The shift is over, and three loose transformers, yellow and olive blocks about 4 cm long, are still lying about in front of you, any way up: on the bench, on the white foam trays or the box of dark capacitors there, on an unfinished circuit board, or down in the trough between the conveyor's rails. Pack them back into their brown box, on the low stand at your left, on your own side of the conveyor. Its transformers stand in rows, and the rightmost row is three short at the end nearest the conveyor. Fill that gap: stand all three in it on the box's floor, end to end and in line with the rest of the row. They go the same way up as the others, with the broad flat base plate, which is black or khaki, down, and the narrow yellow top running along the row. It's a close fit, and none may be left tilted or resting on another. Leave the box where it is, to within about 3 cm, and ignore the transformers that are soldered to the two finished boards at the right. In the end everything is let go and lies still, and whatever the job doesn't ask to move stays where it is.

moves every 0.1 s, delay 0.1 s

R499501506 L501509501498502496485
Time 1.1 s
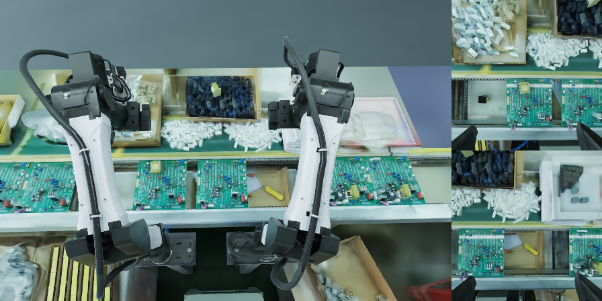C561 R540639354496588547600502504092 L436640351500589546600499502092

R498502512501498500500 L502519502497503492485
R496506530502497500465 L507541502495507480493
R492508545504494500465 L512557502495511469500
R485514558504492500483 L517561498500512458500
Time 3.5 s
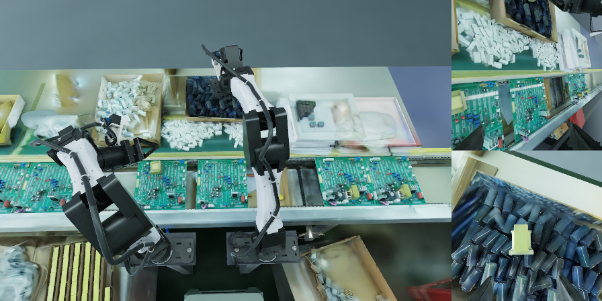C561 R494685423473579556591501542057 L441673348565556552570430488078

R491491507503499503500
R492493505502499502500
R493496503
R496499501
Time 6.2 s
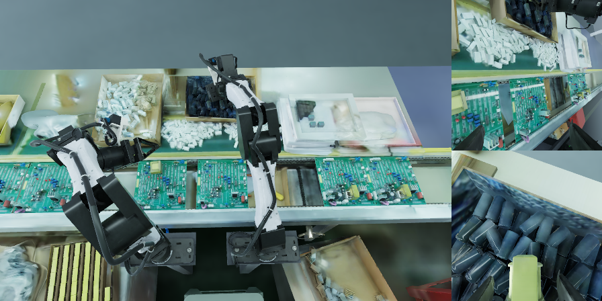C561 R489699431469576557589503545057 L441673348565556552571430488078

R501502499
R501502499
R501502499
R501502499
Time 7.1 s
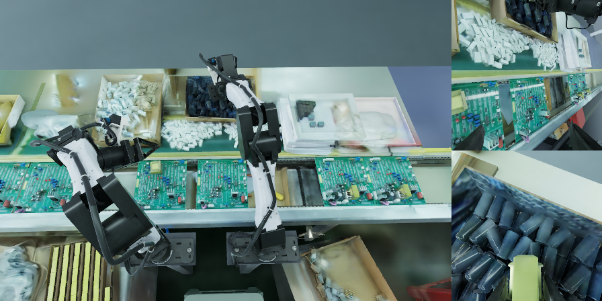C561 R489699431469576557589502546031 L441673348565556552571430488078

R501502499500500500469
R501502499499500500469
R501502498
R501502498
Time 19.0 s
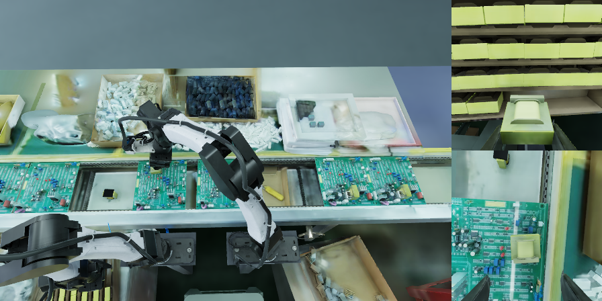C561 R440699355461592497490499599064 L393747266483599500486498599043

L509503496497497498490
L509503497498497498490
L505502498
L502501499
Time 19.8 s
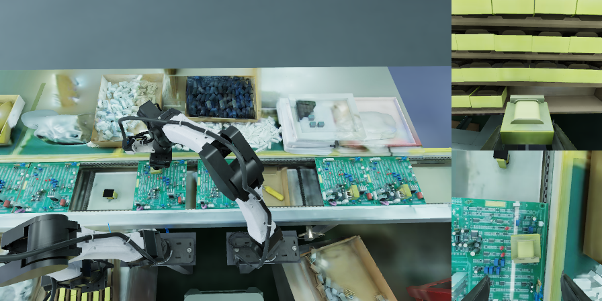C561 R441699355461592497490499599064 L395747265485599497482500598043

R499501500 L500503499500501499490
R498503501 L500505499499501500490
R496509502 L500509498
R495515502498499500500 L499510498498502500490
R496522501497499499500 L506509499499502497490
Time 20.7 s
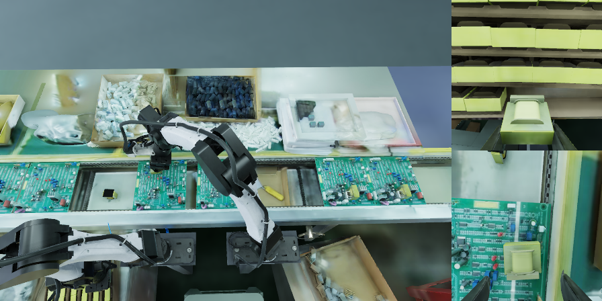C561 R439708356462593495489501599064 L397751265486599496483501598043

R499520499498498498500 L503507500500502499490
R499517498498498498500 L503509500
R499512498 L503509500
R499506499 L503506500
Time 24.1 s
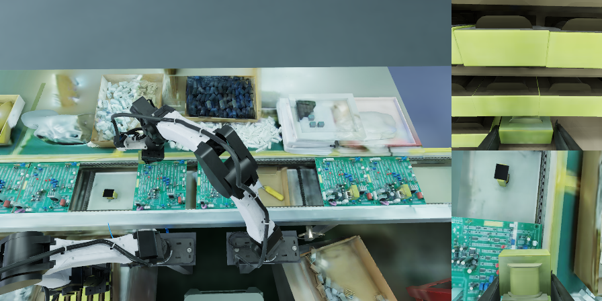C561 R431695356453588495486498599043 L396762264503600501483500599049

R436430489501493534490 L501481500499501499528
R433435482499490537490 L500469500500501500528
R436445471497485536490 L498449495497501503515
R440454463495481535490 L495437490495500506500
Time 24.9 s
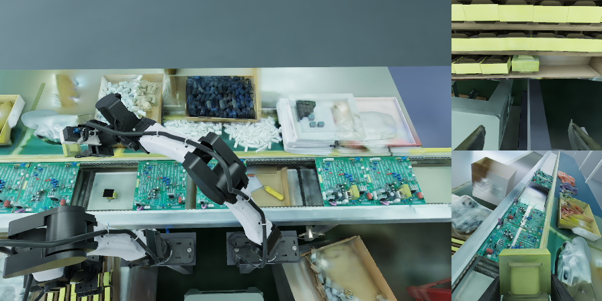C561 R390664343407529476467469589043 L400733266504600499483501599077

R496518440494472516490 L474423504504498517500
R502529443496473513490 L467424510507496519500
R509539452496477509490 L466428523514492519500
R512544458497480505490 L467430534520488517500
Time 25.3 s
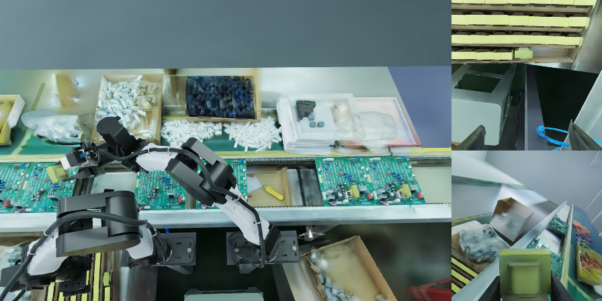C561 R386667325414505450453455576043 L400711267498600502481498598077

R513543469496486501490 L469432549528484514500
R511538477497490500490 L470432561534482511500
R509528486497494499490 L475433568538480507500
R506521492496497497490 L478432569541480504500
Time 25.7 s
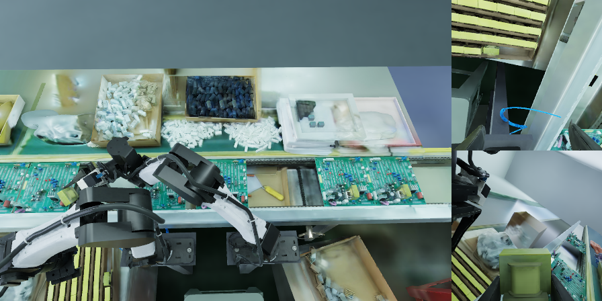C561 R389680315423499436445451567043 L395695279491597523467475591077

R504511496496499497490 L484437562537482501500
R502504498497500497490 L487440554533485500500
R502502499497501498490 L490450541526489501500
R501502499497501498490 L492458530520492503500
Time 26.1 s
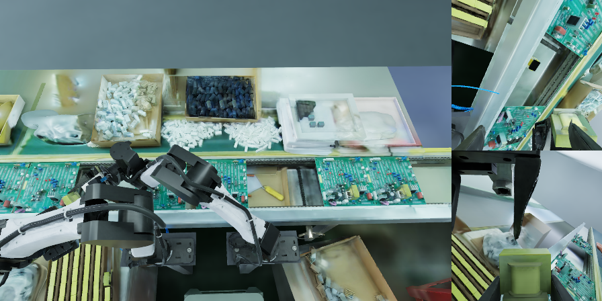C561 R390684314425499434443452566043 L392682295489586550450452572077

R501502499497501498490 L493467520514496505500
R501502500497501497490 L493473515510498506500
R501502500498501498490 L493475511507500508500
L493477509506500508500
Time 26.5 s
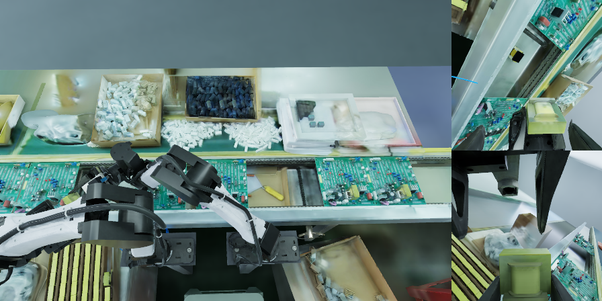C561 R391684313425499434442453567043 L392679299488581558444446564077

L493478508505501508500
R499498501 L493478508505501508500
R499498501 L495482507504501507500
R499498501 L498489505502500504500
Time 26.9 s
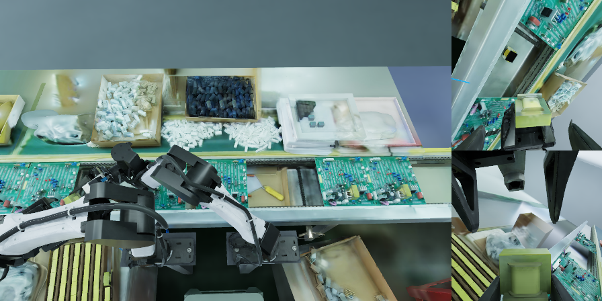C561 R391685313425499434441455567043 L391675300485578560447442562077

R499498501 L499495502
R499498501
R499498501
R499498501
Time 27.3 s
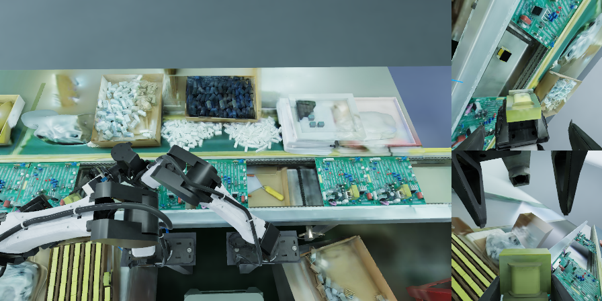C561 R391685313425499434442455567043 L390673302483577562448440561077

R500498501
R500498501 L501500501
L502501502499501500500
R500498500 L504501505498502498500
R500498500 L506502507497502497500
L505508509496503496500
R500498500 L504514509495503494500
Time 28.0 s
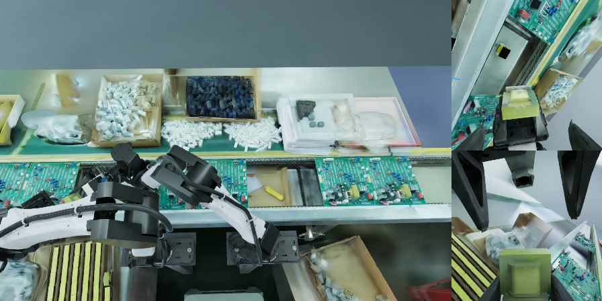C561 R391685313425499434442455567043 L391673304486577562449441563077

L504519509495504492500
L502524509494504490500
L500523506494503491500
L499519503495502494500
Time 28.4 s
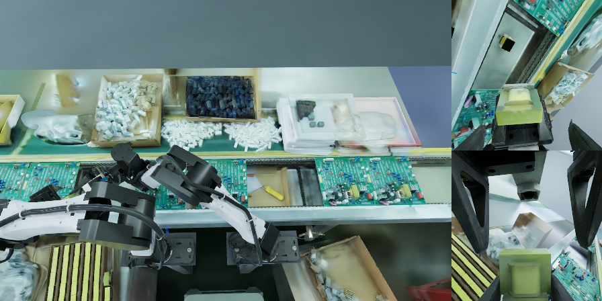C561 R391685313425499434442455567043 L393676309496580560449446567077

L498513499496501497500
L498510497497500498500
L498509497497500498500
L498508497
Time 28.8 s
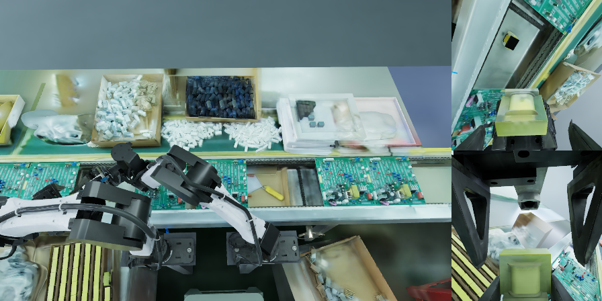C561 R391685313425499434442455567043 L393678310499581559448449569077

L498508497
L498508498
L498506498
L500504499
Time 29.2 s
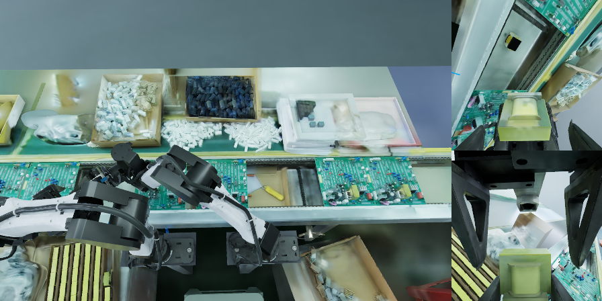C561 R391685313425499434442455567043 L393679309500582558448451569077

L500503499
hold
hold
hold
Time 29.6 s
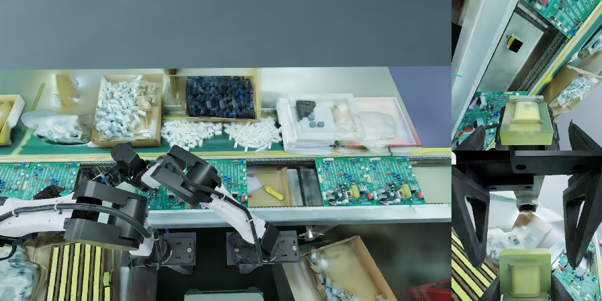C561 R391685313425499434442455567043 L392680309500582557448451570077

hold
L501501500500500500460
L501501500500500500460
L502501500500500500460
L502500500501500500460
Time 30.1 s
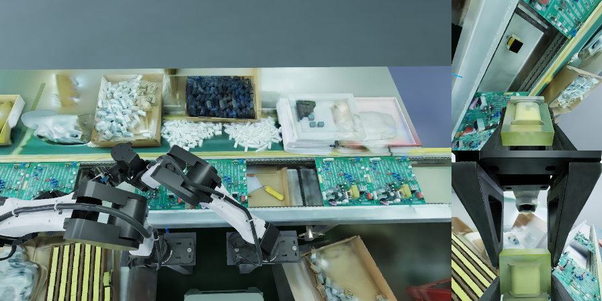C561 R391685314424499435442455568043 L392680309499582557448452570043

L502500500501500500460
L502500500501500499460
hold
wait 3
R500499500500500500515
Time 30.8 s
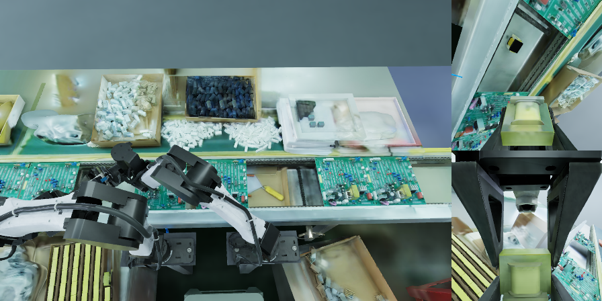C561 R391685314424499435442455568043 L392680309499582557448452570043

R500499500500500500515
R500499500500500500513
L498498501
R500504500 L498498501
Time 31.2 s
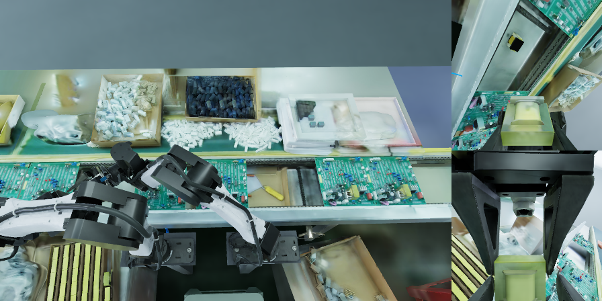C561 R391684314424499435442454567056 L393681309500582557447452570043

R500504500 L498498500
R500504500 L496496497500499503490
R500504500 L493494494501498505490
R500504500 L488491485501496509490
R500504500 L484489478500494514490
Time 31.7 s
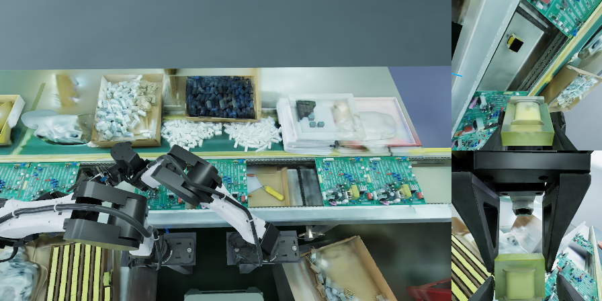C561 R391684314424499435442454567056 L392680308499582558446451568043

R495505504498502496500 L486500470492499517490
R490506508496505494500 L492514465484504517490
R476508519493512488500 L501536458472512513490
R464509528491518483500 L505550451462517511490
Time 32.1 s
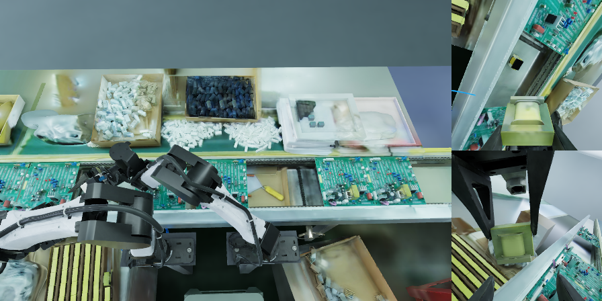C561 R390687314423503436440462570056 L388682299485584552453448571043

R459516536490524476500 L508557448458519509490
R459525541490529471500 L509557447458519507490
R469534542492531467500 L510556454462518504490
R478540541495532465500 L510556460467516503490
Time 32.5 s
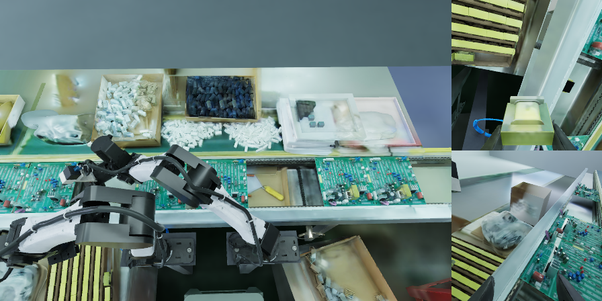C561 R380691322415523453449490586056 L391700286484596522470473591043

R493544538498530463500 L509560469474512501490
R503544536501529462500 L510564475479509498490
R514541531505526465500 L509566483485505498490
R520539527507523467500 L509566489490503498490
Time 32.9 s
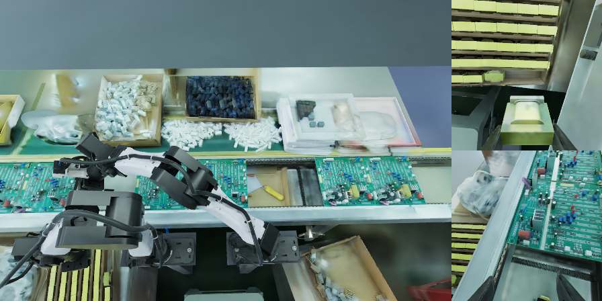C561 R381702330425561474475511596056 L391720279481598503481493598043

R524540522507519472500 L509559492493502498490
R523541519507515476500 L510553494494501497490
R519541515506512481500 L508541495494501498490
R514541512505509485500 L507534496495501498490
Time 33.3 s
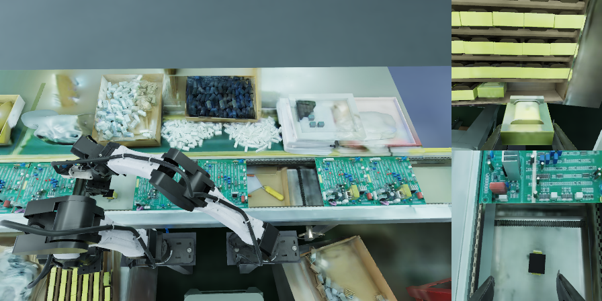C561 R390711334445583489494509599056 L392740278481598500483497598043

R506537508503506491500 L505523496495501499490
R502535506502504495500 L504516496495500499490
R499529504501503498500 L503508496495500500490
R499525502 L502504496495500500490
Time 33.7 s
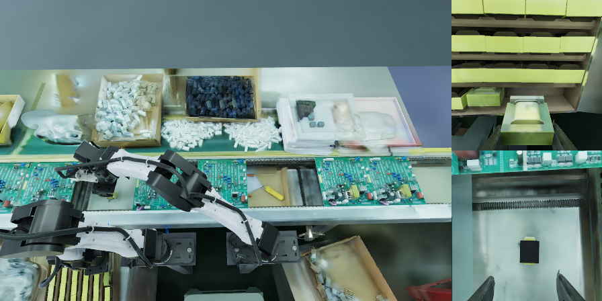C561 R392718337452588496499504600056 L393748278482598499483497599043

R502524499498502497500 L501502495496500500490
R504525498497502496500 L501501496496500500490
R504525498497501496500 L501501496496500500490
R504522498498501497500 L501501496496500500490
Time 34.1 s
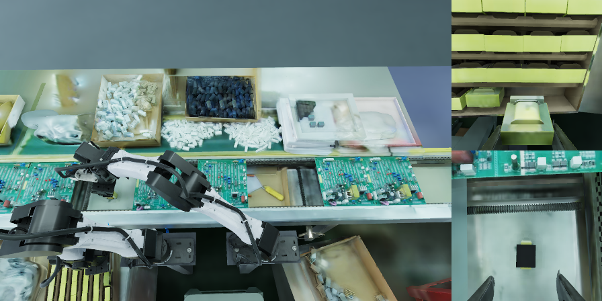C561 R391719337451587497500503600056 L394748278482598499483498599043

R503520498498501497500 L501501496496500500490
R503519498498501497500 L501501497
R503518498498501498500
R501511499
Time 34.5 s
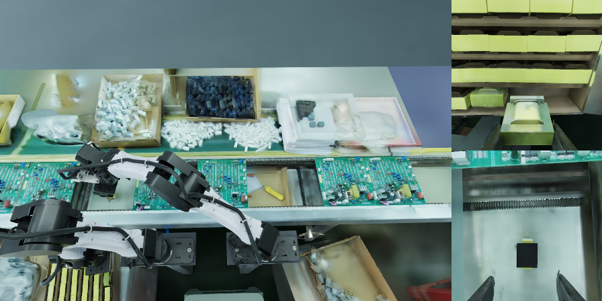C561 R392723337453588496500505600056 L394749277482598496484501599043

R500503499
hold
hold
R500504499 L499502501501500500490
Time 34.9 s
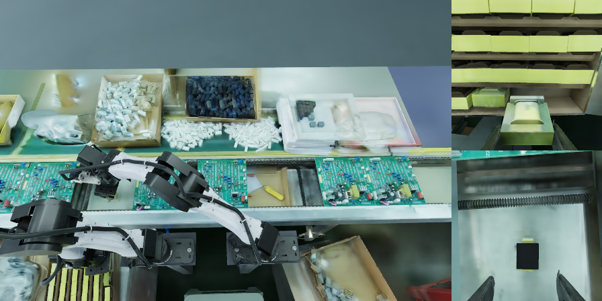C561 R392724337453588496501505600056 L394749277482598495484502599043

R499505500 L498504501502499501490
R498512500 L499507502
R497518499 L499508502
R497523500 L504507502502499498490
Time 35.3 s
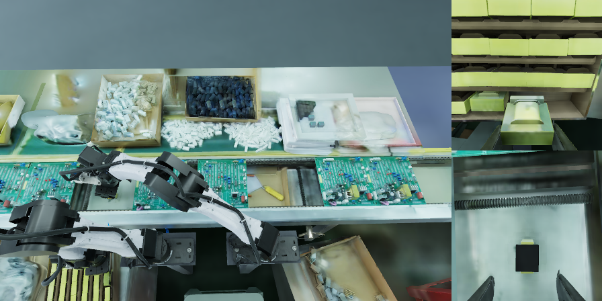C561 R392726337453588496501505600056 L393750277480598495484502599043

R496523500499500501500 L506505503502499497490
R495522501 L505502503502499498490
R495522501500500502500 L505502503502500498490
R495522500 L504505503
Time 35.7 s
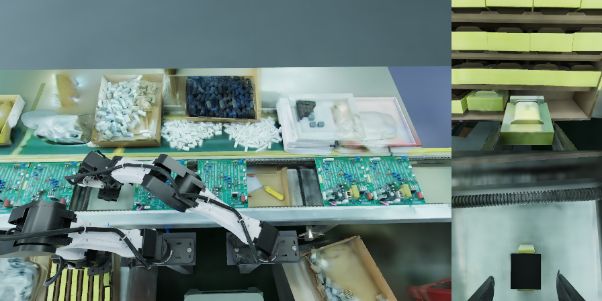C561 R391734337452588496502505600056 L394752277482598495483502599043

R497522500 L504508503
R498517499499500501500 L503509502502500499490
R497511500 L503509502
R497503500 L503506502
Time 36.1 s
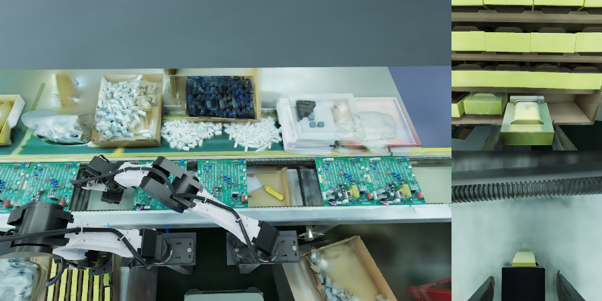C561 R390742338452588497502505600056 L394754277481598495483502599043

R498501499 L503503502
L503502502
L503502502
L503502502
L503502502
L503502502
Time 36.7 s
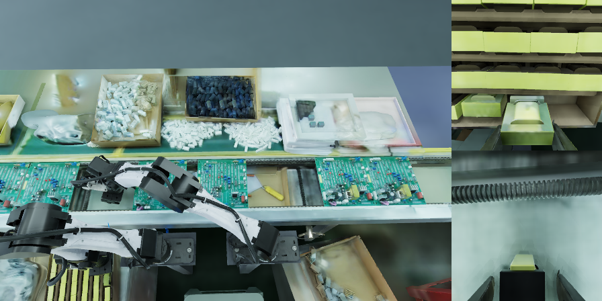C561 R390743338451587497502505600056 L394754277481598495483502599043

R498499500 L502501502
R498498500 L502501502
R498497501 L502501502
R498497501 L502501501
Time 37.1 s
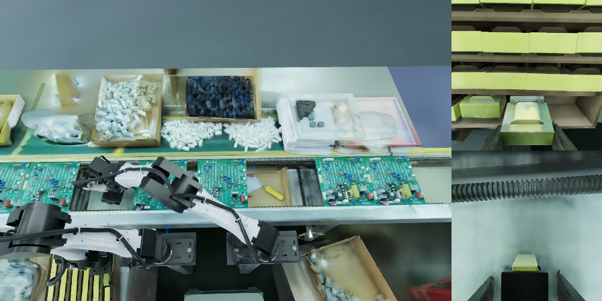C561 R390743337451587496502506600056 L394754277481598495483501599043

R498497501 L502500501
R498497501 L502500501
R498497501
R498497501 L502500500
R498497501 L502500500
R499497501
R499498501
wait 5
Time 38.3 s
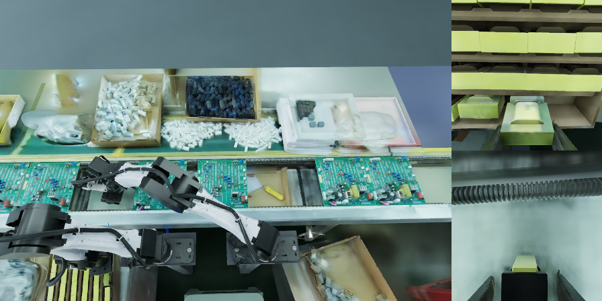C561 R390743337451587496502506600056 L394755277481598496483500599043

R500499501501500500460 L501502500501500496490
R500499500501500500460 L500505499501500492490
R500499501501500500464 L499507497502500488490
R501500501500500500471 L500510496502500485490
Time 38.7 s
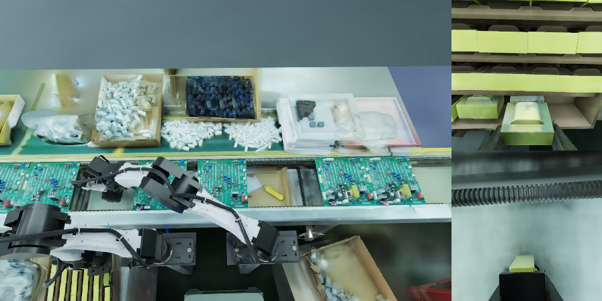C561 R389742337451587496501506600030 L393755277488599498482500598043

R501500500501500500471 L501509492501501489490
R501500500501500500471 L503507488500501494490
R502496500 L504504486499502498490
R504493499500500498490 L504503485497502498490
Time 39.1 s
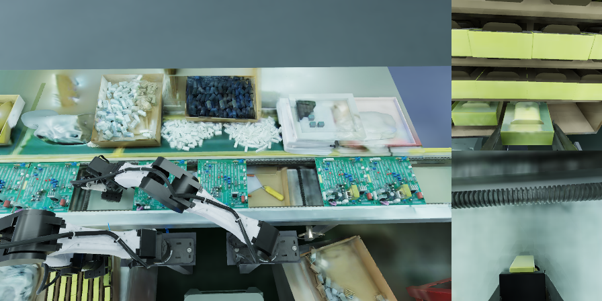C561 R389742338450587496502505600029 L393757276498600503481496598043

R506477498 L504503489496503498490
R507460497499499498490 L503503492495502499490
R508438500499500499490 L502503497495502499490
R506419504500501503490 L502503501495502499490
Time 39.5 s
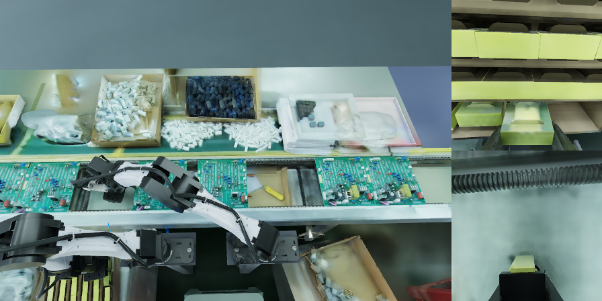C561 R393741336456590494502508600029 L393757275498600505481495598043

R507405511499505507490 L502503501495501499490
R512403516496508508490 L502504502495501499490
R522410522490514508490 L502507501496501499490
R529418530486520509490 L502510500497501499490
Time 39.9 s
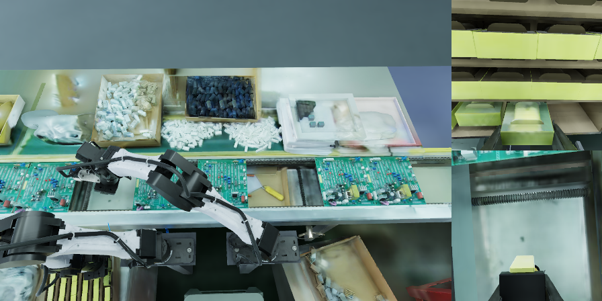C561 R396716336455589493505510599029 L393757276499600502482497598043

R536424538481528511490 L502513498497501499490
R541428539476533513490 L503514498497501499490
R550438537469537514490 L503512498497501499490
R555446535465540515490 L503510498497501499490
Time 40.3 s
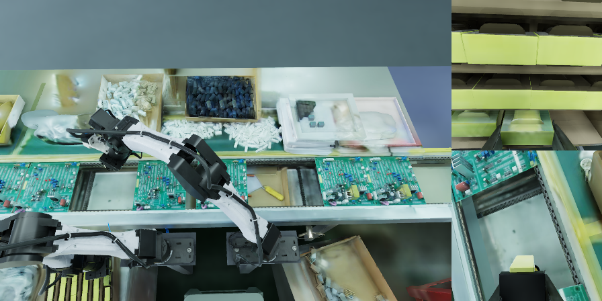C561 R407696350445583493531528591029 L393760276499600502482497598043

R562456531460542517490 L503507498497501499490
R564460528458543519490 L503506498497501499490
R569465519455543521490 L503504498497501499514
R571467513453542522490 L503504498497501499506
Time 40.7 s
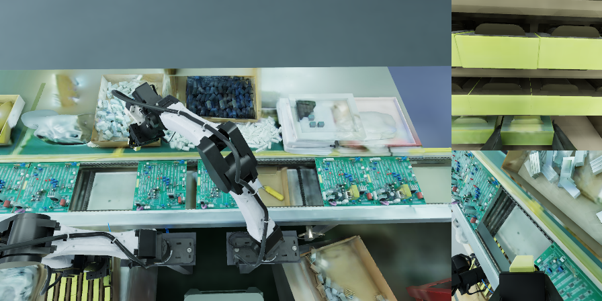C561 R427686364431572494559561553029 L393761276499600503482497598043

R573469503452539524490 L503504498497501499500
R572470497452537525490 L502503496496501499500
R571472487452534527490 L502500497497501499500
R568474481452531528490 L502496498
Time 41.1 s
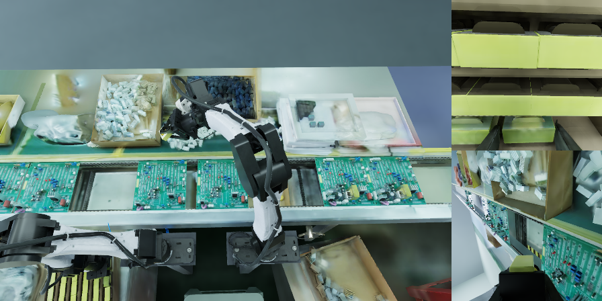C561 R452681369417555502555583493029 L393762276499600502482498598049

R565477472452527529490 L502485498
R562479466452525530490 L500474498
R555481461455521530490 L498454498499500502528
R548483459458517530490 L495441498498500505528
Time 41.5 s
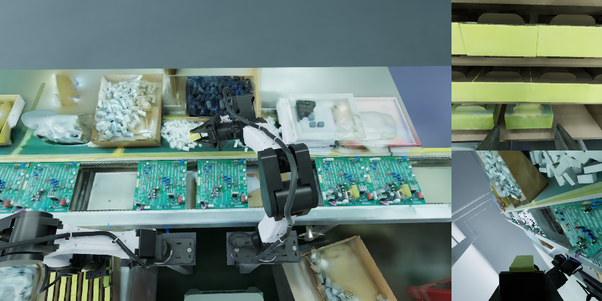C561 R475678365408536514522579442029 L396757276504600502483499598056

R536485461465512527490 L483429497498500511514
R528488464470508523490 L469423496497501517500
R517489471477504518490 L472421497497501517500
R512490479484502514490 L476422497497501517500
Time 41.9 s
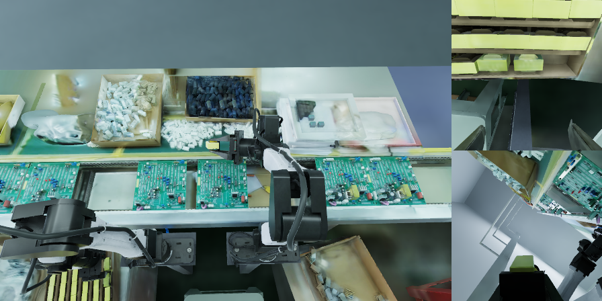C561 R488676355405521522493557418029 L399736277505600502483499598076

R506492486491500510490 L473426503498504517500
R504493490495499507490 L468428509500507518500
R502494492497499505490 L470436521504512516500
R502495493498499504490 L474443531507517515500
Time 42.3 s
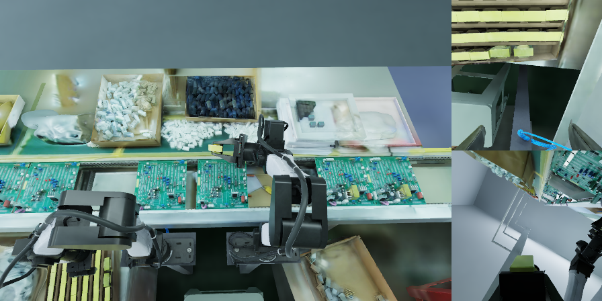C561 R490675353404516522488548413029 L399715279499600502487498599076

R503495493499499503490 L480453547512523512500
R503496493499499503490 L486459558516528510500
R502496495 L496466570521533508500
R501497497 L504470578524536507500
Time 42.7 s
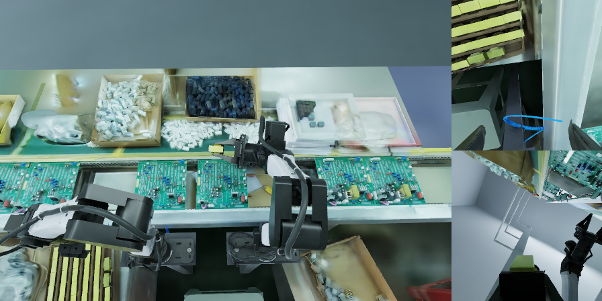C561 R490674352403514521487545412029 L398705293499599513512487598076

R500499498 L515470580527538504500
L522468580528539502500
L530467576529539500500
L537467574530538499500
